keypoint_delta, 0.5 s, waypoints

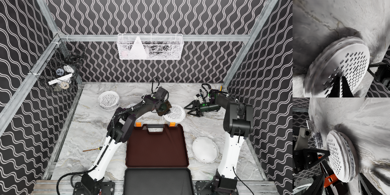R 277 828 573, -83 53 16, 53 85 -8, 59. L 157 840 575, 60 77 20, 73 -63 27, 7. Camera 879, 0 77 64, 100 0 0

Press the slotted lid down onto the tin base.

R481518499498496498501503491 L521511500496505498502499500
